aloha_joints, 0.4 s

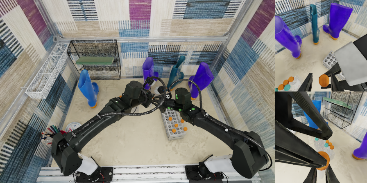R joints 29 79 54 6 -30 -10, 334 -26 246, 47 83 -30, 87 -50 -1, 15. L joints -44 84 79 -21 1 1, 337 -14 304, 63 -63 -45, -70 -71 0, 30. Camera -114 60 889, 62 0 -78, -2 -100 -1
[-0.769, 1.472, 1.383, -0.366, 0.010, 0.016, 0.33, 0.502, 1.380, 0.937, 0.105, -0.520, -0.180, 0.16]

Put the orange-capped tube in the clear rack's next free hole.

[-0.778, 1.500, 1.393, -0.397, 0.000, 0.013, 0.34, 0.503, 1.377, 0.941, 0.109, -0.516, -0.176, 0.11]
